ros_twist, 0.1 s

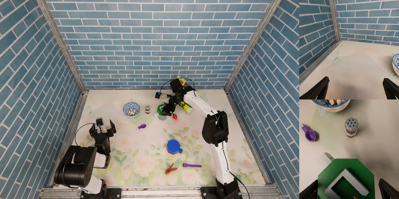R 476 -41 103, 16 47 -87, 95 -32 0, 91. L 357 334 121, 95 27 -14, 27 -96 -2, 91. Camera -112 71 916, 63 -2 -77, -2 -100 1

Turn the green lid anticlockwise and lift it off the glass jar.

right_twist: {linear: {x: 0.000, y: 0.000, z: 0.000}, angular: {x: 0.00, y: 0.00, z: 0.00}}
right_gripper: {position: 0.091}
left_twist: {linear: {x: 0.000, y: 0.000, z: 0.000}, angular: {x: 0.00, y: 0.00, z: 0.00}}
left_gripper: {position: 0.091}
